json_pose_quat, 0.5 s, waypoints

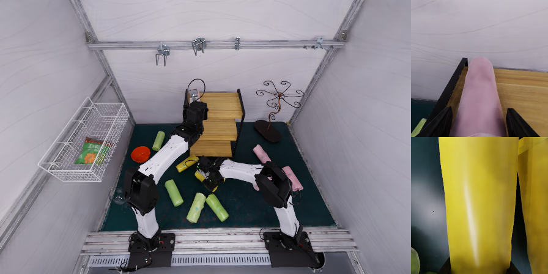R 267 31 21, 12 11 -99, 69 -72 0, 39. L 512 107 388, 99 7 -12, 7 -100 2, 59. Camera -133 60 892, 65 0 -76, -1 -100 -1
{"right": {"position": [0.267, 0.031, 0.021], "rotation": [0.029, -0.924, -0.374, -0.077], "gripper": 0.039}, "left": {"position": [0.512, 0.107, 0.388], "rotation": [0.015, -0.746, -0.035, -0.664], "gripper": 0.059}}

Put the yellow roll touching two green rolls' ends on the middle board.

{"right": {"position": [0.271, 0.028, 0.104], "rotation": [0.035, -0.900, -0.423, -0.099], "gripper": 0.000}, "left": {"position": [0.497, 0.099, 0.387], "rotation": [0.011, -0.747, -0.016, -0.665], "gripper": 0.060}}
